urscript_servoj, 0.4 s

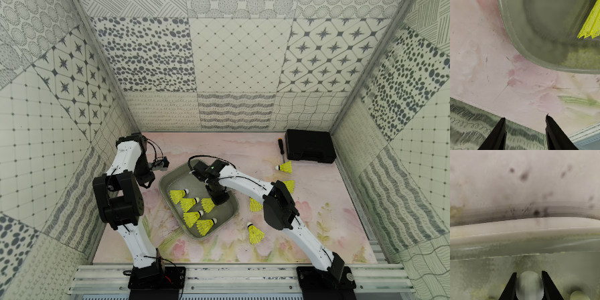R joints 54 146 134 -77 2 112, 294 92 35, 2 -1 -100, -85 -53 -2, 26. L joints 13 110 93 -75 -8 65, 340 409 107, -9 12 -99, -79 -62 0, 40. Camera -106 62 878, 63 0 -77, 0 -100 0
servoj([0.9465, 2.5396, 2.3415, -1.3485, 0.0385, 1.9613]) # right
rq_move(184) # right
servoj([0.2318, 1.9219, 1.6207, -1.3079, -0.1321, 1.1315]) # left
rq_move(142) # left

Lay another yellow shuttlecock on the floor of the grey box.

servoj([0.9503, 2.5657, 2.3469, -1.3382, 0.0418, 1.9742]) # right
rq_move(197) # right
rq_move(140) # left
